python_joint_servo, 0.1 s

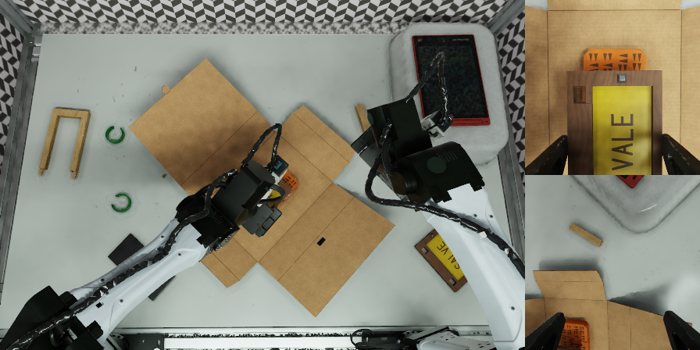R joints 19 94 84 -62 16 63, 360 -232 165, 36 -16 -92, -71 -69 -16, 90. L joints -44 103 68 -27 -2 0, 306 8 64, 33 -31 -89, -69 -72 -1, 80. Camera 155 7 851, 25 -1 -97, -1 -100 1
right.servo_j([0.325, 1.647, 1.472, -1.075, 0.276, 1.107])
right.gripper.move(0.090)
left.servo_j([-0.770, 1.791, 1.186, -0.478, -0.027, 0.003])
left.gripper.move(0.080)

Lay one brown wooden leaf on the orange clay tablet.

left.servo_j([-0.765, 1.860, 1.255, -0.485, -0.017, 0.011])
left.gripper.move(0.065)
